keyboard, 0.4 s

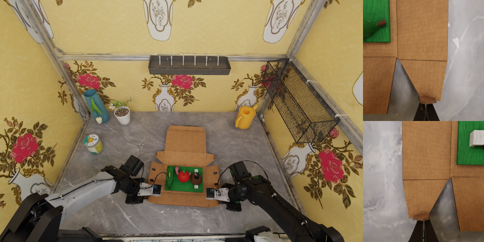R 186 802 236, -37 93 3, 5 -1 100, 0. L -150 803 254, 37 93 -2, -7 0 -100, 0. Camera 845, 1 75 66, 100 -1 0

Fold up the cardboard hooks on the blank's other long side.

R> a4 s1 k1 q1 L> d4 s2 e1
